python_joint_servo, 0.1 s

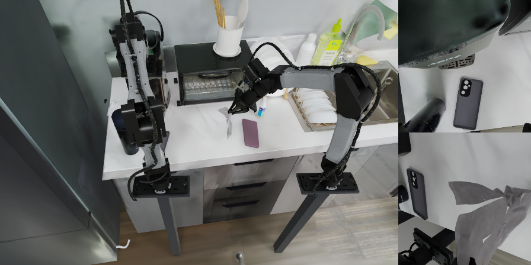R joints 44 100 74 -33 -26 54, 257 36 144, 2 63 -78, -6 -77 -63, 8. L joints 12 77 98 -85 5 11, 272 353 315, 44 0 -90, -1 -100 0, 93. Camera -481 180 902, 64 -1 -77, -2 -100 0
right.servo_j([0.763, 1.745, 1.285, -0.585, -0.452, 0.950])
right.gripper.move(0.008)
left.servo_j([0.207, 1.347, 1.704, -1.481, 0.092, 0.198])
left.gripper.move(0.093)

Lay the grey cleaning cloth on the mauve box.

right.servo_j([0.724, 1.757, 1.245, -0.559, -0.493, 0.895])
right.gripper.move(0.004)
